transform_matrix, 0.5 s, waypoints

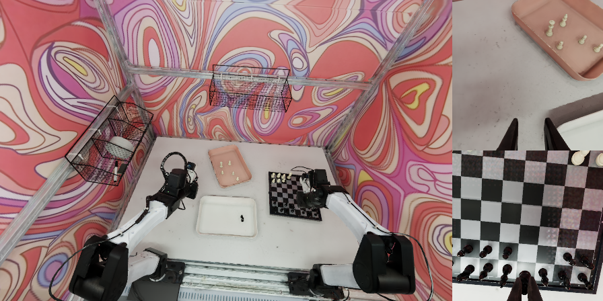R 306 -290 91, 32 2 -95, 3 -100 0, 7. L 336 218 134, 73 -19 -66, -25 -97 0, 22. Camera -93 53 882, 65 3 -76, 7 -100 3
right matrix: 0.947 0.034 0.320 0.306 0.031 -0.999 0.015 -0.290 0.320 -0.005 -0.947 0.091; gripper: 0.007
left matrix: 0.639 -0.249 0.728 0.336 -0.161 -0.969 -0.189 0.218 0.752 0.004 -0.659 0.134; gripper: 0.022

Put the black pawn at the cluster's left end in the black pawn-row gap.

right matrix: 0.946 0.037 0.323 0.304 0.034 -0.999 0.016 -0.291 0.323 -0.004 -0.946 0.091; gripper: 0.003
left matrix: 0.639 -0.249 0.728 0.336 -0.161 -0.968 -0.190 0.218 0.752 0.004 -0.659 0.134; gripper: 0.023
